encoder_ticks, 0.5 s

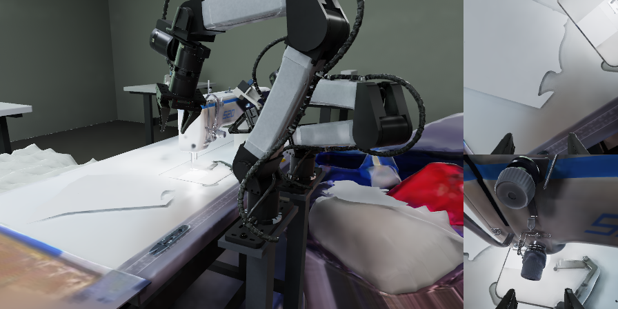R joints -37 14 13 -37 -45 -20, 201 -139 133, 87 22 -45, 18 -97 -13, 40. L joints -11 65 58 -62 0 29, 244 91 175, 35 -6 -93, -61 -77 -18, 46. Camera -224 713 332, 44 -86 -27, -89 -46 1
1625,2212,2202,1621,1541,1815,40,1926,2790,2712,1342,2045,2383,46

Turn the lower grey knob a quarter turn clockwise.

1635,2212,2197,1640,1513,1805,40,1926,2790,2712,1342,2045,2383,46
